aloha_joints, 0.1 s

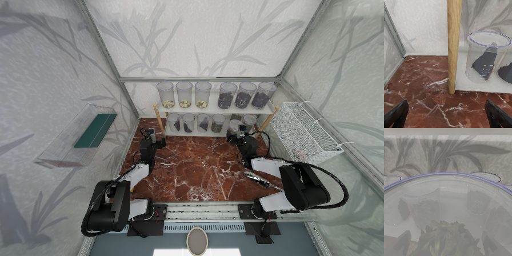R joints 11 89 33 49 5 -1, 436 -229 183, 99 12 -12, 12 -99 1, 88. L joints -2 77 28 35 -4 -1, 402 300 170, 97 4 -26, 4 -100 0, 93. Camera -53 61 802, 64 0 -77, -1 -100 0
[-0.038, 1.351, 0.485, 0.611, -0.066, -0.017, 1.00, 0.198, 1.551, 0.572, 0.859, 0.083, -0.013, 0.94]

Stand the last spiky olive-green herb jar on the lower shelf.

[-0.038, 1.351, 0.485, 0.611, -0.066, -0.017, 1.00, 0.134, 1.681, 0.694, 0.964, 0.108, -0.002, 0.50]
